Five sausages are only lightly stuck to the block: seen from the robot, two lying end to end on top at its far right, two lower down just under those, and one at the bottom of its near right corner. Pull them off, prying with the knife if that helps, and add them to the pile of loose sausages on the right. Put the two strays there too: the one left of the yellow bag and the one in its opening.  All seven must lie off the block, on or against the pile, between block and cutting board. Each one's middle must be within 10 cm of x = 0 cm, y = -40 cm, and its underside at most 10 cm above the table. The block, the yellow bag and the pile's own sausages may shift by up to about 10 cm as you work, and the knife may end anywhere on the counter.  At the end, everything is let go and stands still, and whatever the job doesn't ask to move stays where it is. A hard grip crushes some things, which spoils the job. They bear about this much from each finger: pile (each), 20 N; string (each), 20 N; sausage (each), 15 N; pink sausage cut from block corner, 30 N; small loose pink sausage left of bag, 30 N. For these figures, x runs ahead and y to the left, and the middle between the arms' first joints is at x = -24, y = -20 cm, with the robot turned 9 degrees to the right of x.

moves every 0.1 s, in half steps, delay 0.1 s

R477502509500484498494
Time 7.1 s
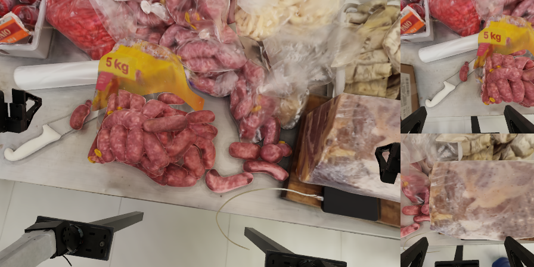C577 R590622271508589545599499483095 L415620296508586550599499485094

R456504519498470498494
R418510534496444497486
R393514545493426495489
R377516551495412495483
R373516550498408496488
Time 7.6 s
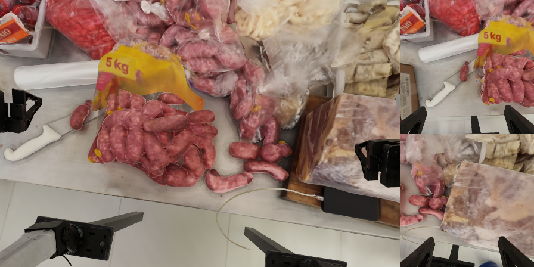C577 R578624276499591542599497511076 L415620296508586550599499485094

R375520547498406496483
R375522549498404498488
R375528549500406498486
R373534548498408498492
R369542546500414500500
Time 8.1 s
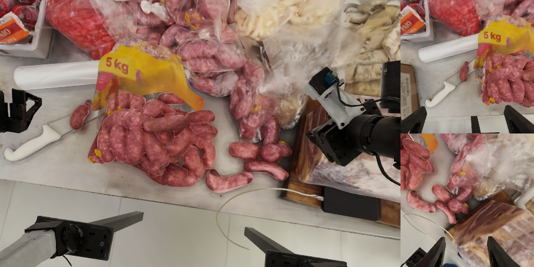C577 R554631286481594529577496564051 L415620296508586550599499485094

R367548548500420502500
R369558546500424502500
R369564548500426502500
R371570548498428502500
R375576545498428504500
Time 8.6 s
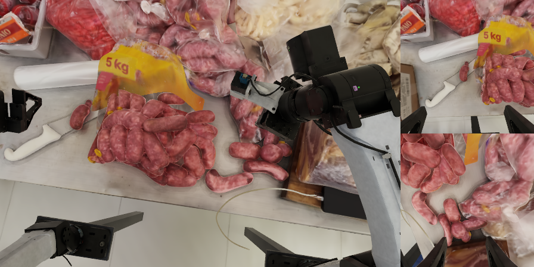C577 R527647297472595512533498594049 L415620296508586550599499485094

R380580541497430504500
R383584534496430502500
R404568524494440503500
R424556507492450503500
R458528489490466503500
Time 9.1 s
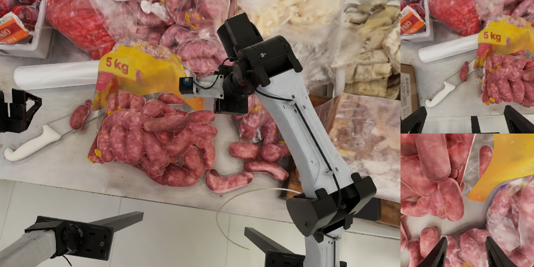C577 R508662308471596503498497600049 L415620296508586550599499485094

R481510478490480503500
R493500473490488503500
R493500473490492503500
R491500475490494503500
R491500475490494503500
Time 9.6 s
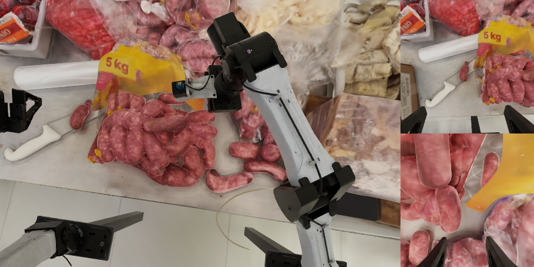C577 R505665309471596499488497599049 L415620296508586550599499485094

R491498479492496503500
R494498485494498503500
R497500492
hold
hold
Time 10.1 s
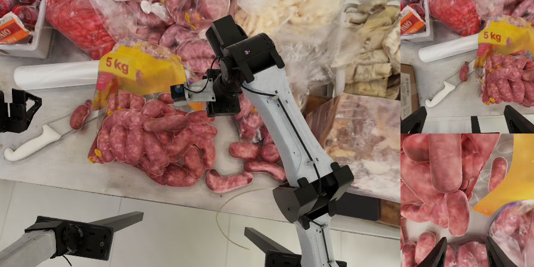C577 R504665306469595495486501599049 L415620296508586550599499485094

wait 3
R500496502
R500496502
R500496502
R500496502
R500496502
R500496502
R500496502
R500496502
R500496502
R500496502
R502496502
R493512495502500498500
R486528488502500496500
R479544480501500494500
R474550485505500493500
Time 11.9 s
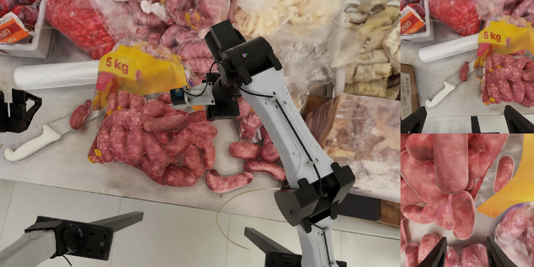C577 R503668303471595492486504599049 L415620296508586550599499485094

R478546499507500495500
R483538508510502497500
R492522515510504499495
R497514508506502499495
R497502508506502499495
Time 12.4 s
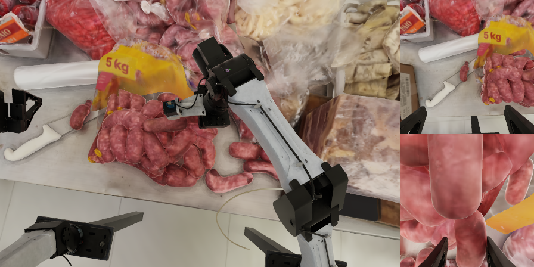C577 R500676301473596493485503599045 L415620296508586550599499485094

R499500506504502500495
R500500504504502498495
R500502502502500498495
R502502500502500498495
R500502500502500498495
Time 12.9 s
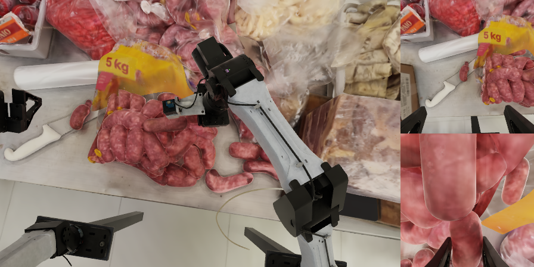C577 R500676302473596495486501599036 L415620296508586550599499485094

R504488500500500498495
R508474501500500498495
R512450501502500502495
R518428502504500503508
R526410495505502507500
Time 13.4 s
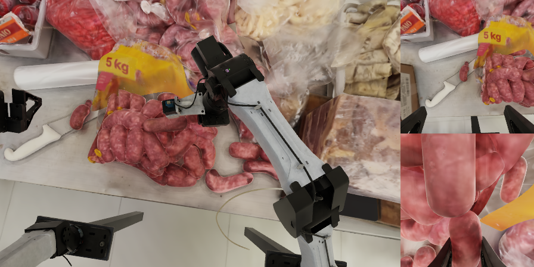C577 R500672302474597496486500599033 L415620296508586550599499485094

R531402490507502509500
R551430459503532506500
R569462435500558504500
R580496414496582500500
R576506430500596500500
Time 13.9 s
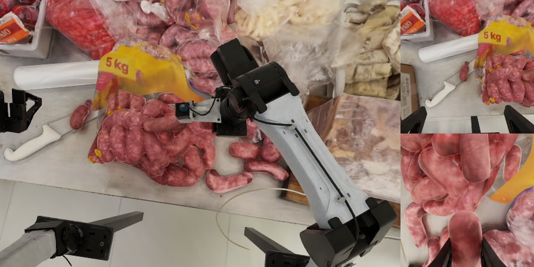C577 R510662291474597500502501600033 L415620296508586550599499485094

R569520451504602502500
R569534453504604502500
R574554449504600502500
R578568444504596500500
R578578444506592499500
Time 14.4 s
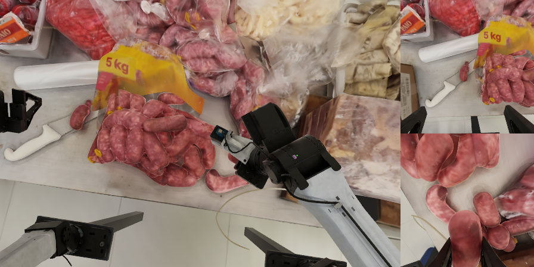C577 R529670269483598511561502579033 L415620296508586550599499485094

R576584448506592499500
R562570464508578501500
R548554482508566501500
R523524509510544503500
R509508521510528503500
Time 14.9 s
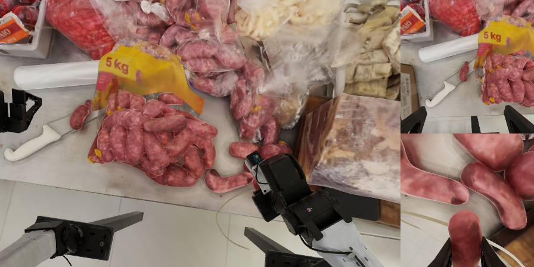C577 R541684255491599515587500549033 L415620296508586550599499485094

R501500526508516503500
R501500522506508501500
R502502516504506500500
R502502514
R501502512
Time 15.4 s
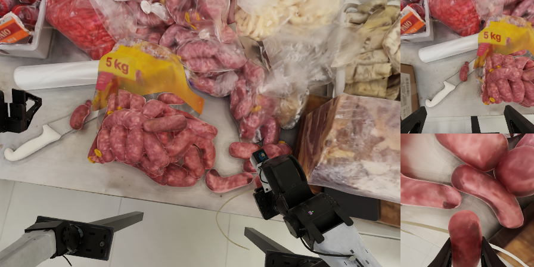C577 R542684257492598519591500541033 L415620296508586550599499485094

R501502508
R501504506
hold
hold
hold
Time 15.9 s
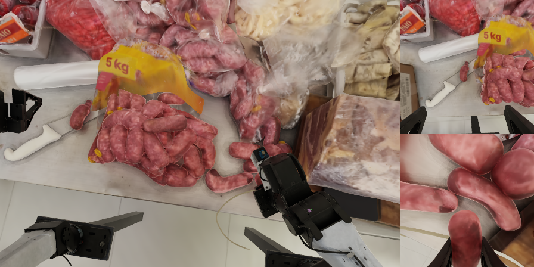C577 R542685258492598519592499540033 L415620296508586550599499485094

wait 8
R501508508502500502500
R502520514
R502532516504498503500
R501540512
R502540504
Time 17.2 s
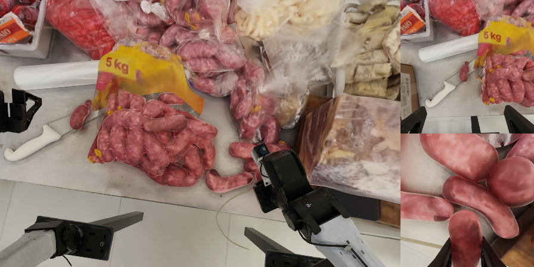C577 R543687261492597521592499539033 L415620296508586550599499485094

R500536500
R498526498502496502514
R499520494
R499516492
R501516488
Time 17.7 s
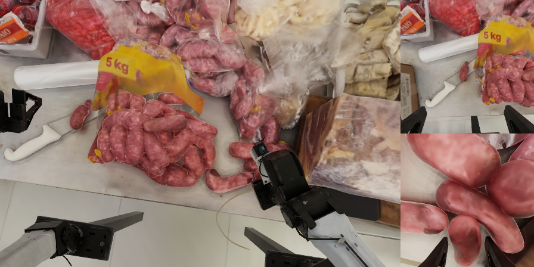C577 R543690263491597524592499539047 L415620296508586550599499485094

R504494483
R506474479494498499500
R485448494496484500500
R463422513498468502500
R430416537501446506500
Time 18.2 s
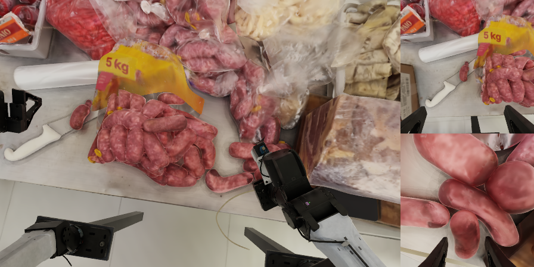C577 R541684264490596524590498543047 L415620296508586550599499485094

R408426541497428506500
R396444541495416505500
R392448541495410507500
R386450544497408508506
R383452546497406508506
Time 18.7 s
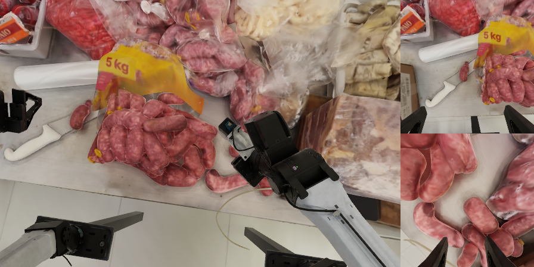C577 R524670278478595521566499575048 L415620296508586550599499485094

R381464545495408509500
R380474543495408507500
R382484539493410507500
R385488534493410507500
R407494515491424505500
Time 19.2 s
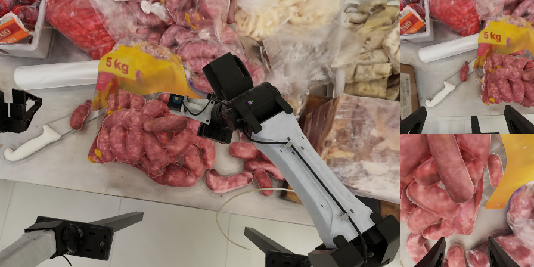C577 R499662297465593510519496598052 L415620296508586550599499485094

R431500496488438503500
R468506470484458498500
R491508459482474498500
R504510451479484496500
R501508460484490498500
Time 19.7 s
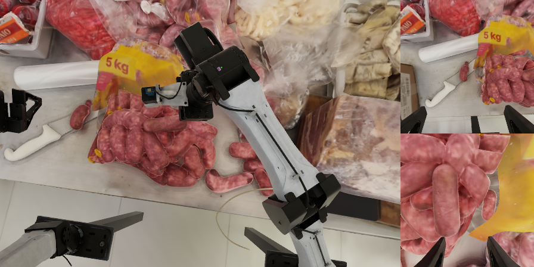C577 R488661304462592501490495599052 L415620296508586550599499485094

R496506470486494500500
R495506474488494501500
R494506481490496501500
R494508485492498501500
R497508492
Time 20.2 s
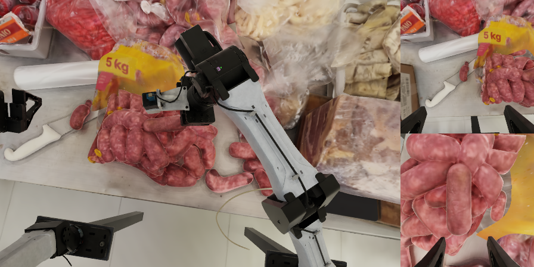C577 R488661300462592495486500599052 L415620296508586550599499485094

R498504498
hold
hold
hold
hold
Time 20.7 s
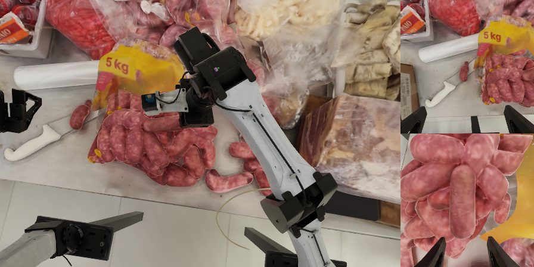C577 R488662299462592493486502599052 L415620296508586550599499485094

hold
R492514497502500498500
R483528492503500496500
R476542489503500494500
R475538491507500495500
R478520505512502499500
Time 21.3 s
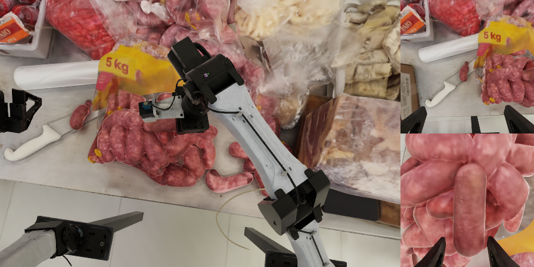C577 R485670296465593489484506599052 L415620296508586550599499485094

R485512512512504501500
R500500500500500500500
R500500500
R504496498
hold
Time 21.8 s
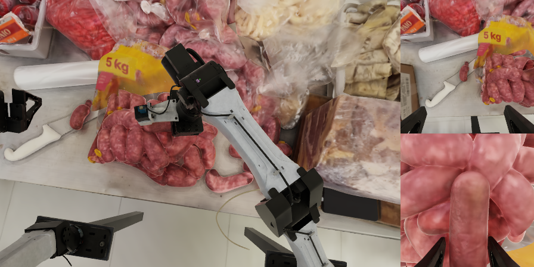C577 R483673296464593489484505599052 L415620296508586550599499485094

R504500498
hold
hold
hold
hold
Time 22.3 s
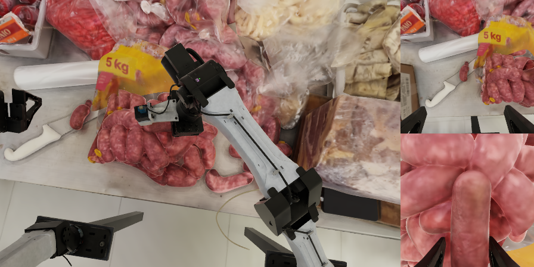C577 R483673296465593488484506599052 L415620296508586550599499485094

hold
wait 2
R500500504506500499495
R501498506510502497495
R501498506513502494495
R501492506515504492495
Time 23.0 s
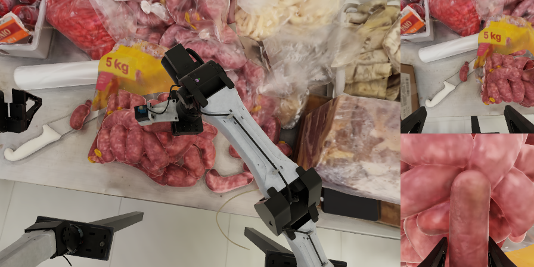C577 R483673296466593490484505599047 L415620296508586550599499485094

R502492504513504494495
R502492502509504495495
R502492500506502497495
R504490498504502498495
R506476499504502498495
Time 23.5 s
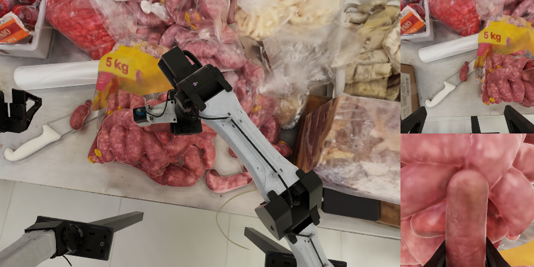C577 R483674297468594494485501599039 L415620296508586550599499485094

R510462499504502500495
R516440498506502501495
R520420500511502507495
R528396497513502510507
R533374492518502516500
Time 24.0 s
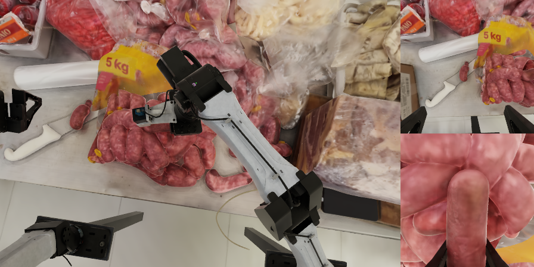C577 R483672296469595495485501599037 L415620296508586550599499485094

R566392480516508512500
R593428469511516505500
R618470459504524498500
R626490462503530494500
R631504466505532491500
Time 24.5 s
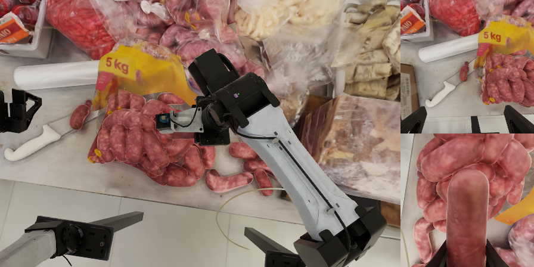C577 R500660288469595498493500600037 L415620296508586550599499485094

R629512468507532491500
R625526469507530493500
R623540469507528493500
R619550471509526493500
R616556474509522491500
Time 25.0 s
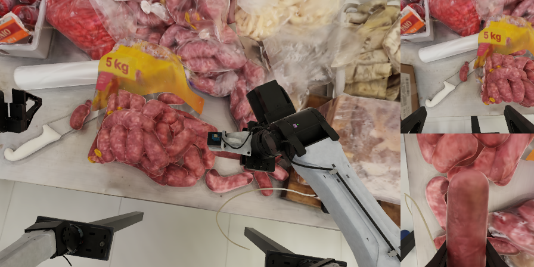C577 R530670275478598499515505599037 L415620296508586550599499485094

R595544482511516493500
R574532493511512495500
R539512505514504498500
R517498510512500501500
R505490511512498501500
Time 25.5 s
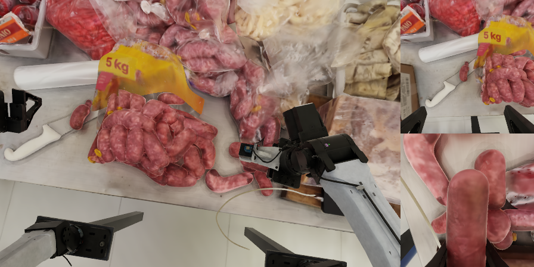C577 R544678271482598501525504597037 L415620296508586550599499485094

R503490510510498501500
R503490506508500501500
R504490503506500501500
R504492502
R502496502
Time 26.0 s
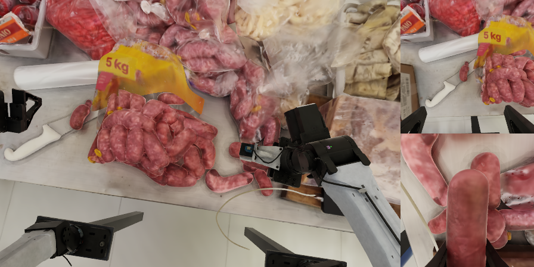C577 R544677272482598504524501597037 L415620296508586550599499485094

hold
hold
hold
R500514502
R498526504
R497536506
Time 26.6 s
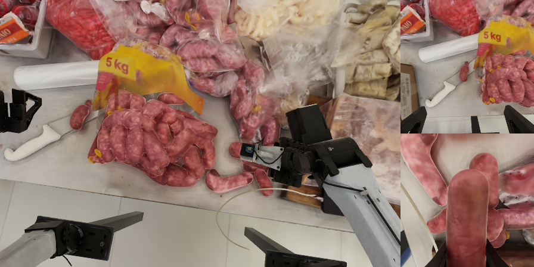C577 R544677272481598505524500597037 L415620296508586550599499485094

R497540508
R497540508
R497538506
R497526506500500498514
R497518506
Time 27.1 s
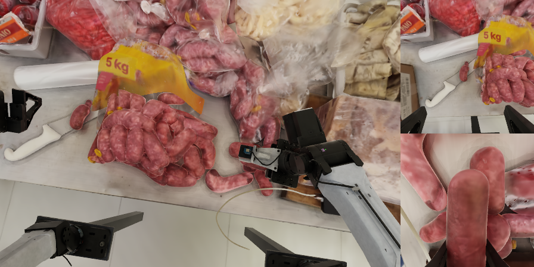C577 R544683272481598505524499597039 L415620296508586550599499485094

R498512504
R500514498
R502490496
R503466494494500499500
R471450514493506505500
